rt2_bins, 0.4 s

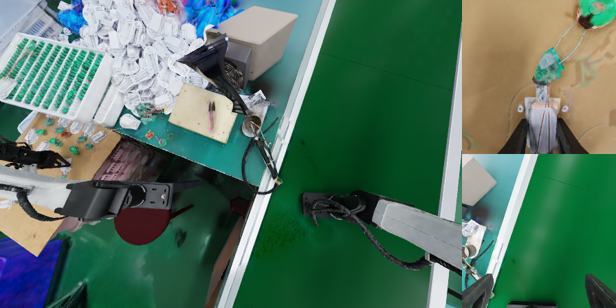R 276 -350 306, 44 3 -90, 0 -100 -3, 94. L 85 778 -124, -21 -4 -98, -12 99 -2, 31. Camera 74 4 442, 17 3 -99, 5 -100 -2

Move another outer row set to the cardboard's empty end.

0 128 128 128 128 128 128 0 128 128 128 128 128 128 255
